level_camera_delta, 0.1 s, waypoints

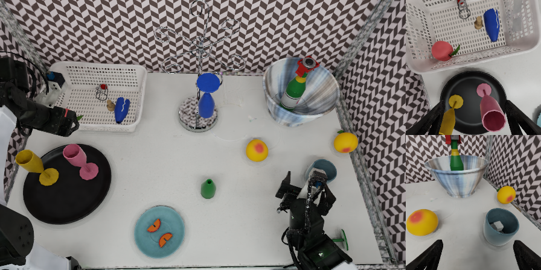R 314 734 269, 34 29 89, 94 -4 -35, 94. L -361 648 396, 9 92 38, 97 0 -23, 83. Camera 851, 3 87 49, 100 -3 0

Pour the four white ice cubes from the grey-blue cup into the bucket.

R525519496506528502501 L473524547494488505501
